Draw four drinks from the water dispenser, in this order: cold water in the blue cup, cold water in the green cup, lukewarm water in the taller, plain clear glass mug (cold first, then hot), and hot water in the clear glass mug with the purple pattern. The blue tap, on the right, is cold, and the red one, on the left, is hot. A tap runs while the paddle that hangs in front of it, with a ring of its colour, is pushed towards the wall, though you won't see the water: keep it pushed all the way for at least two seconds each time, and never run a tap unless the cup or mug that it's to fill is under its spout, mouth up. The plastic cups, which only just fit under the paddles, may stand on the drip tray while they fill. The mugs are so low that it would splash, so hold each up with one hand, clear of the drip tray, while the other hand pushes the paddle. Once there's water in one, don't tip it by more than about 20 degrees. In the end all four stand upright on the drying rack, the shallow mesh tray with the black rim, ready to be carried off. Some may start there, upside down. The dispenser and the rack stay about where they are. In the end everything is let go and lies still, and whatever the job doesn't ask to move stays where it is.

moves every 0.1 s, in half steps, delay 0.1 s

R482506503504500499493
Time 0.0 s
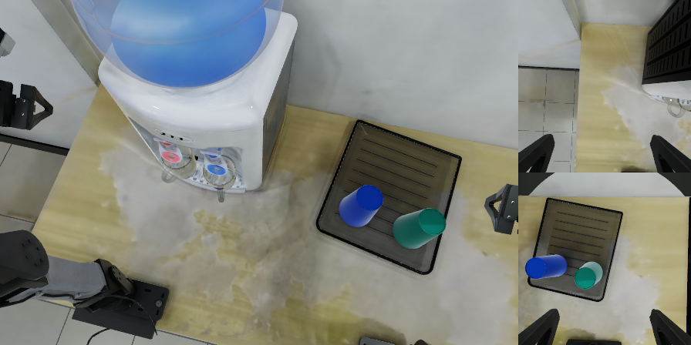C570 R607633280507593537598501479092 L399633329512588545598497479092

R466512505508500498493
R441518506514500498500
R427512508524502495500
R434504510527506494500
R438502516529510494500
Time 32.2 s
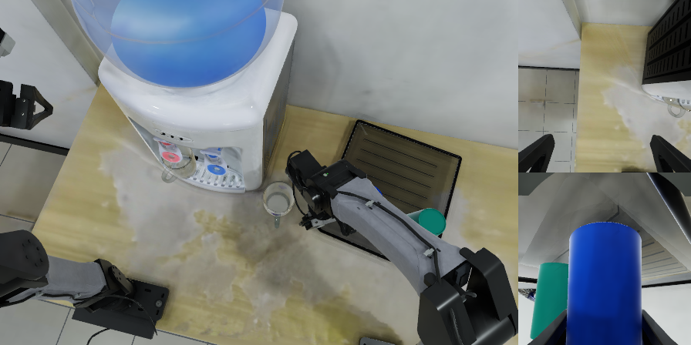C570 R563681305567570524466500594065 L399633329512588545598497479092

R500500500500500500478
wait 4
R500482500
R500464500
R500442500
R500420500
R497412490499502504490
R496410478499502511490
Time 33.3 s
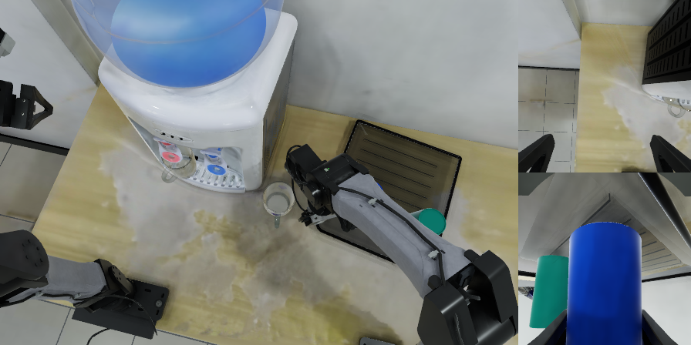C570 R562675307567570525466499594065 L399633329512588545598497479092

R487424460498506523490
R475434447498510536490
R460446441499514548490
R451454437499518556490
R446460434500520560490
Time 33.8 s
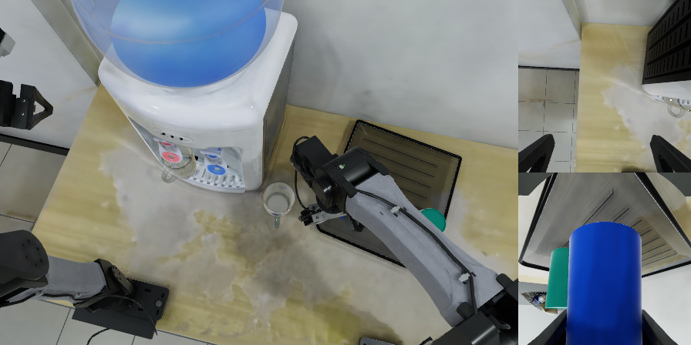C570 R560667302558578522470496595065 L399633329512588545598497479092

R442464433499520563490
R439472430497520563490
R436484429495520564490
R432492430495520564490
R426494438500520566490
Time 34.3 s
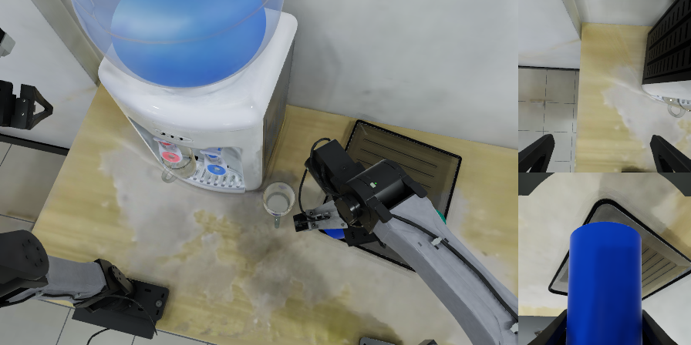C570 R555664293534593517483489598065 L399633329512588545598497479092

R420494446503520570490
R414494452506520571490
R411498457506520573490
R406500462506518573490
R405500467507518575490
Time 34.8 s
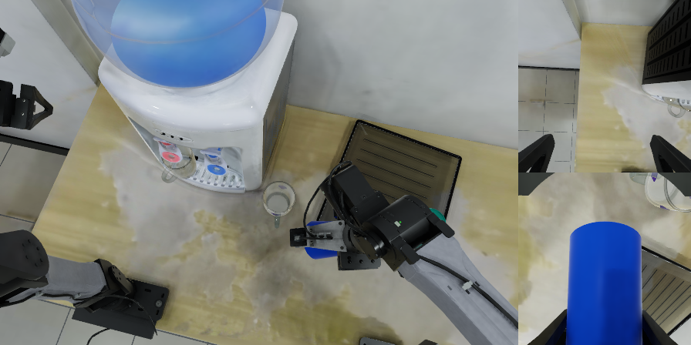C570 R548670281507599513498488599065 L399633329512588545598497479092

R401498472507518577490
R398496477508518579490
R395494480508518579490
R394494484508518579490
R391492489510518580490
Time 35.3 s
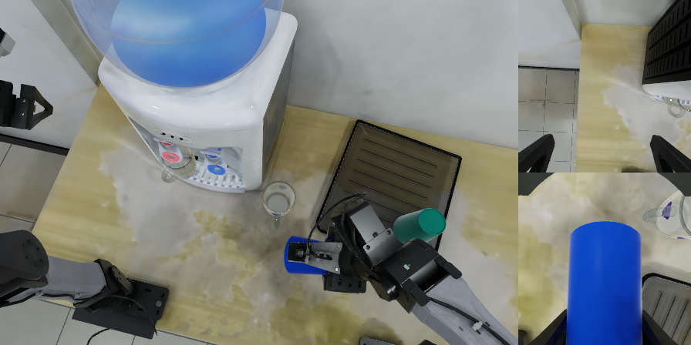C570 R540680272478597513515490598065 L399633329512588545598497479092

R390488494510518580490
R389482498513516582490
R391474504513516582490
R394466507514514579490
R401462511515512575490
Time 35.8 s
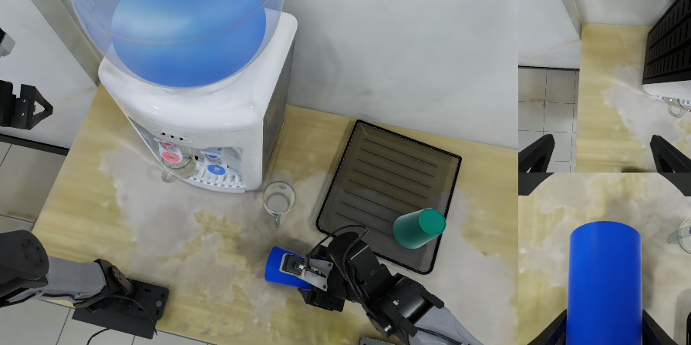C570 R530693266453586518530496595065 L399633329512588545598497479092

R410462513515508567490
R425458513513504554490
R437460512511500545490
R448464508508496537490
R454466507509494531490
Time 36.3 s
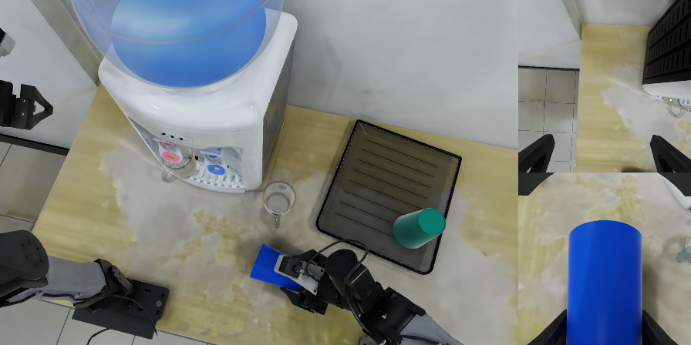C570 R523698267437573527538499592065 L399633329512588545598497479092

R459470503508494527490
R464474498507494525490
R465478495505492524490
R469482494504492520490
R471484494503492518490
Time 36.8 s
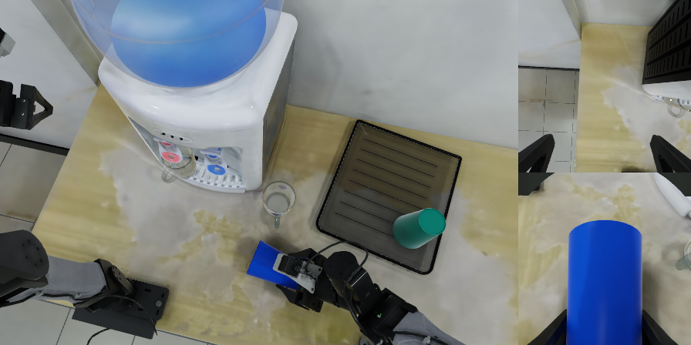C570 R520699268434569529539499592065 L399633329512588545598497479092

R474482491501492516490
R476480490500492515490
R478480488499492513490
R478480488498492513490
R478480488498492513490
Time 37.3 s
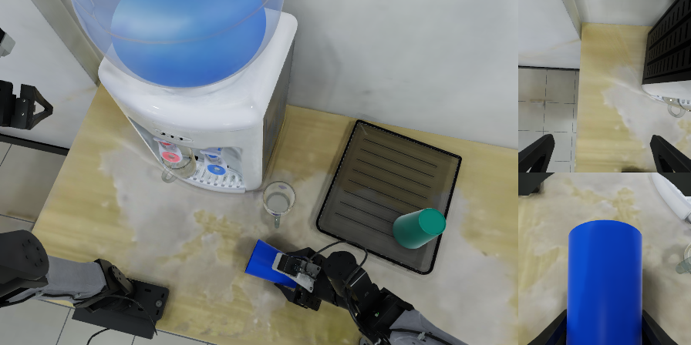C570 R520699269433568530539498592065 L399633329512588545598497479092

R478480488499492513490
R478480488498492513490
R478480488498492513490
R478480488498492513490
R478480488498492513490
R480480487498492513490
R480480489499494513490
R483480492501494512490
R484478496503496510490
R485480498503496510490
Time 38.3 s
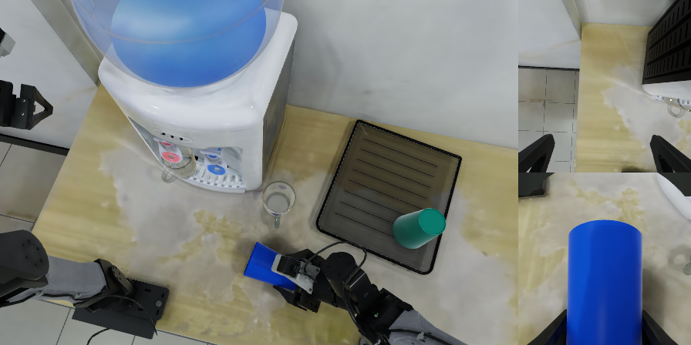C570 R519700267432568527538501593065 L399633329512588545598497479092

R485480498503496510490
R485480500503496510490
R485480500505496509490
R485480500505496509490
R485480500505496509490
R485480500505496509490
R485480500505496509490
R488480501505496509490
R490482503504498507490
R493486504504500505490
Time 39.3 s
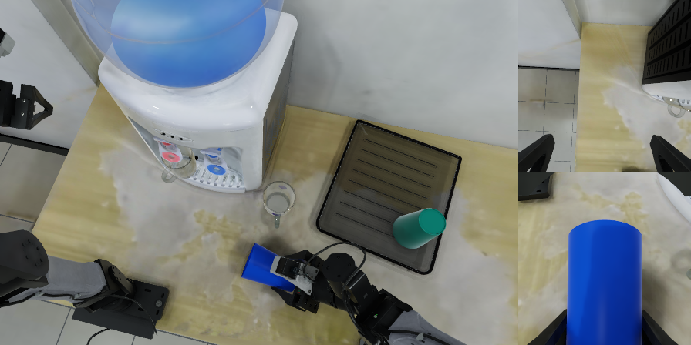C570 R518699267430566526536501593065 L399633329512588545598497479092

R495486504
R495488504
R495488505
R497488505
R497488505
R497494505
R497500505
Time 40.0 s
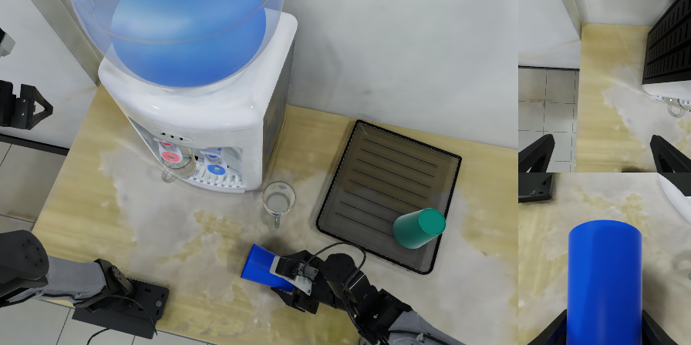C570 R518699266430566526536502593065 L399633329512588545598497479092

R497500505
R495504505
R495506505
R497506505
R500500500
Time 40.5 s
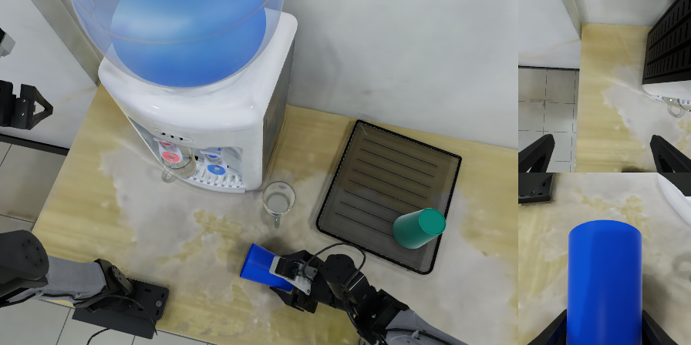C570 R517699267428564527536501593065 L399633329512588545598497479092

R500500500
hold
hold
hold
hold
R502500501500500500528 L511506495504506499460
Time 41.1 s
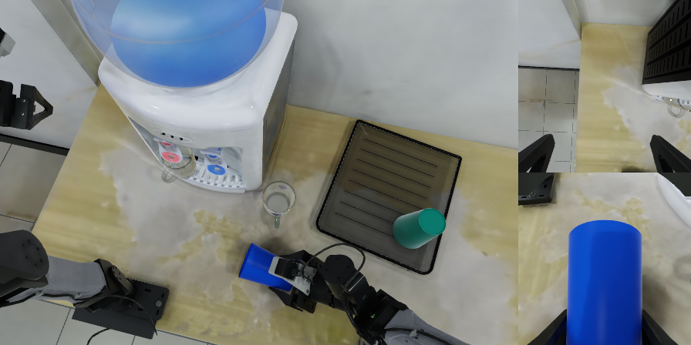C570 R516699267428564527536501593065 L399633329512588545598497479092

R502500501500500500528 L522510490508510500460
R502500501500500500521 L544520479518520499460
L562514476529530500460
R513490496 L576510476540538501460
R527478492 L582506483546544501475
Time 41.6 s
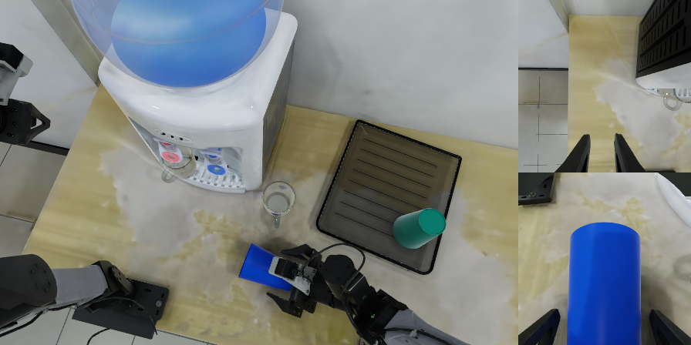C570 R516699267428564527536501593091 L406640323518586547596496471007

R526478489 L561502495537536500493
R535476486 L562502497537536500500
R545484477496498493500 L566508498539540499500
R541490476496496493500 L560510493533534499500
R542482473494496485500 L566506490537536500500
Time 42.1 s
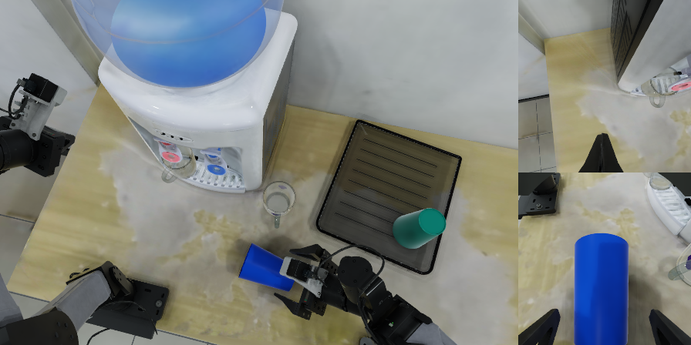C570 R522690266426560531538499593091 L418646317529577556588501452000

R543482469488496479500 L570506491541538499500
R537480477490496480500 L562508491533534499500
R507476494488496472500 L565506488535536498500
R485490500482496459500 L570506489539538499500
R483492505488498464500 L561510489532532497500
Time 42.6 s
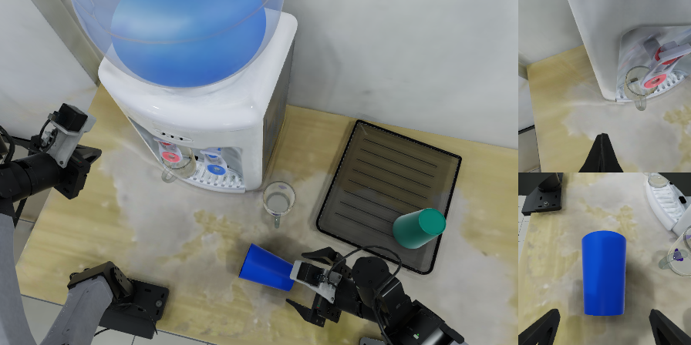C570 R524684264432569525536501593091 L429651313541567562578510438000

R484498509488502458500 L565508486535534498500
R491500511487506454500 L569508487539536497500
R489494513489506460500 L561510487532532497500
R490490517488508458500 L564508484534534496500
R497494511486510452500 L567506485539536497500
